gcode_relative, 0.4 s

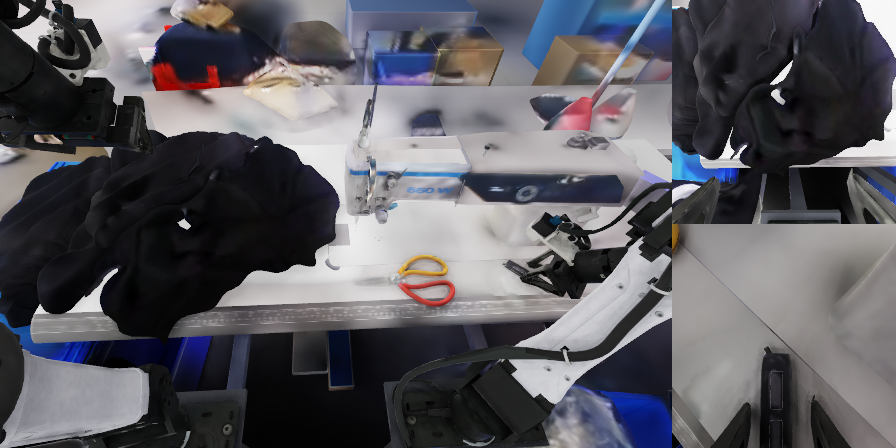R 246 -429 13, 43 43 -79, 70 -71 0, 40. L 278 262 310, 45 1 -89, -1 -100 -1, 92. Camera -80 -9 565, 64 -5 -76, -5 -100 2

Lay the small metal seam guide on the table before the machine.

T1 G91 G1 X-15.4 Y9.1 Z43.5 A-2.3 B-1.6 C-0.3 S40.3
